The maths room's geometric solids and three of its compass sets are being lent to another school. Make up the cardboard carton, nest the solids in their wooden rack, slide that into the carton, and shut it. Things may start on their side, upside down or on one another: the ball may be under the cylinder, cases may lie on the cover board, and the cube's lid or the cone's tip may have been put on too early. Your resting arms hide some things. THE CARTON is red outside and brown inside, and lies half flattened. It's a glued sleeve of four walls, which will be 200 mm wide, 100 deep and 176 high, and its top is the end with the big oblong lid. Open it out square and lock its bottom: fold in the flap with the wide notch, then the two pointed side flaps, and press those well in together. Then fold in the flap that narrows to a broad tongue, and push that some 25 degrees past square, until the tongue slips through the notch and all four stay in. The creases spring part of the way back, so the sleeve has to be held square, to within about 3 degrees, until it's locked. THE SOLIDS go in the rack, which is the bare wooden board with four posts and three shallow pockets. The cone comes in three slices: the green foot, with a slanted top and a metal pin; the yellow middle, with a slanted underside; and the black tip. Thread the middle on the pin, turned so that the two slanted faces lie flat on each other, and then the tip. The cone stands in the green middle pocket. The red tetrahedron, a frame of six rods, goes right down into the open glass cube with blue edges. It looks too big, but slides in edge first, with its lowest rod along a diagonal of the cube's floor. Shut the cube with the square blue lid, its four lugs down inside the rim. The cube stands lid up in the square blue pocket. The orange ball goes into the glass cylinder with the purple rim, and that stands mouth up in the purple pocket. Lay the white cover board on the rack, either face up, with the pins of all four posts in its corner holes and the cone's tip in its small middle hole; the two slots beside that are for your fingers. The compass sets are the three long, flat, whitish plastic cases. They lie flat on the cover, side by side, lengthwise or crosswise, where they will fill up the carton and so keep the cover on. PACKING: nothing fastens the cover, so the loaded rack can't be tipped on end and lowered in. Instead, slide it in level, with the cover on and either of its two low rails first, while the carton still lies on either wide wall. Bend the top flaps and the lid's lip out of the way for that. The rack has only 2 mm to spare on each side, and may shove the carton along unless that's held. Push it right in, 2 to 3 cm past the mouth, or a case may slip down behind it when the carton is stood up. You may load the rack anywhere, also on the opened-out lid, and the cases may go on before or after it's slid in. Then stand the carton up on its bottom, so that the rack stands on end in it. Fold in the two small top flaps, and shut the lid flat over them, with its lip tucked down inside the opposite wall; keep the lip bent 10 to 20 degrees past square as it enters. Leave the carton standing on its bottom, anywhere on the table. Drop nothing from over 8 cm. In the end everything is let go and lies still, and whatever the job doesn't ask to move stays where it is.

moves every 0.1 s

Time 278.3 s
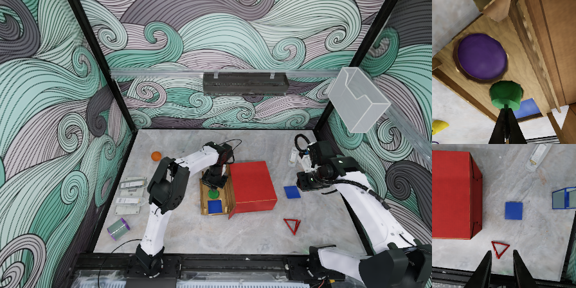C550 R586674346496594534599500512027 L498711356493599489591502458005

L502499504
L503499504
L503500504
L502501504
L502502504
L502503504501500500496
L501504502
L500503502
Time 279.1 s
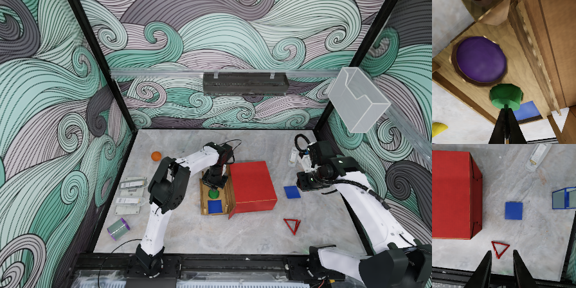C550 R586674346496594534599500512027 L498711357493599489591502458005

L501502501
hold
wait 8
L500501501499500500514
L500501501499500500514
L500501501499500500511
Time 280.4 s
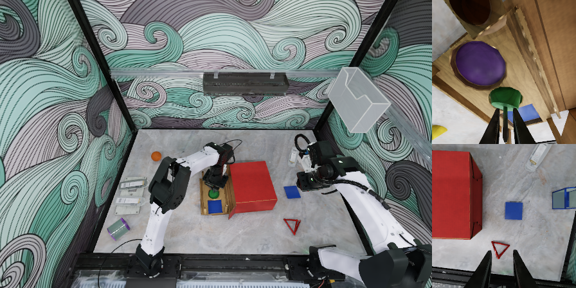C550 R586674346496594534599500512027 L499712358494599490591502458018

L498499498
L497498497
L497498497
L497498497
L498498497
L499485498502500499500
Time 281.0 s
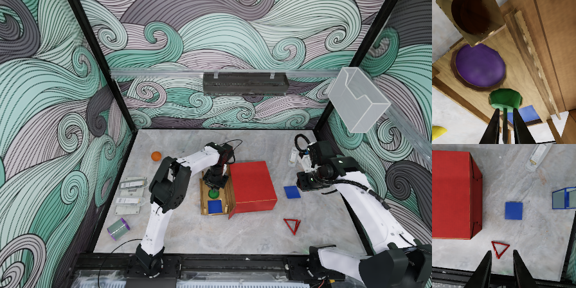C550 R586674346496594534599500512027 L499712358493599490591502458018

L499472499505501497500
L493457500508499494540
L487442501512498491540
L462452500512494492524
L438471499509489495500
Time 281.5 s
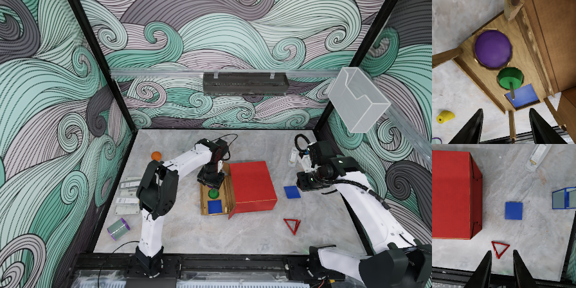C550 R586674346496594534599500512027 L492701355497600494592500462059

L421492496504486498500
L420501497504486499500
L425501495505488498500
L427498494507489498500
L433497494509491498500
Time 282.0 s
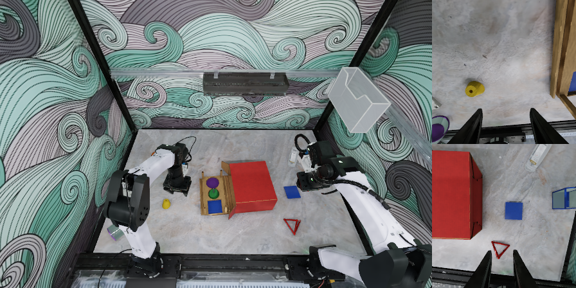C550 R586674346496594534599500512027 L457704347498599485599500485060

L438498494508492498500
L459508499509496499500
L476516504509500500500
L491513509510502500500
L496505514511503501500
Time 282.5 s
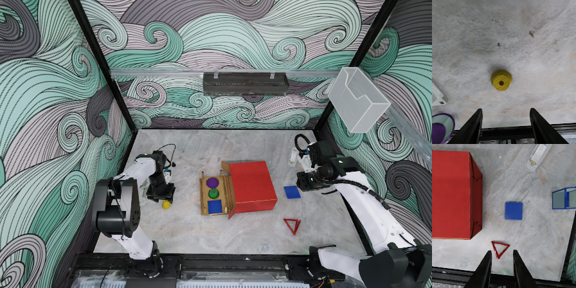C550 R586674346496594534599500512027 L444709342501599484600498492060

L497498517511502501500
L497497515510501501500
L497496513509500501500
L497496512508500501500
L497496510507500501500
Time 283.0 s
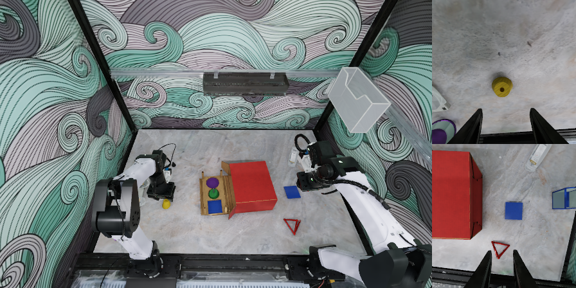C550 R586674346496594534599500512027 L444709344500599489600498491060

L497496508506500501500
L498497504504500501500
L499499502
hold
hold
